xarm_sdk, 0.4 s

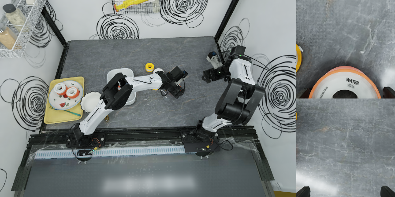R 312 -392 127, 41 16 -90, 33 -94 -1, 90. L 299 -209 18, 32 -42 -85, -79 -61 0, 89. Camera -191 -21 841, 46 -2 -89, -4 -100 0
right.set_servo_cartesian([312.2, -391.9, 127.2, -179.2, -26.3, 19.2])
right.set_gripper_position(846)
left.set_servo_cartesian([298.7, -208.7, 17.5, 179.9, -31.7, -52.6])
left.set_gripper_position(843)

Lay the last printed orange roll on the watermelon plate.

right.set_gripper_position(847)
left.set_servo_cartesian([298.7, -207.1, 16.9, 179.9, -31.5, -52.4])
left.set_gripper_position(812)
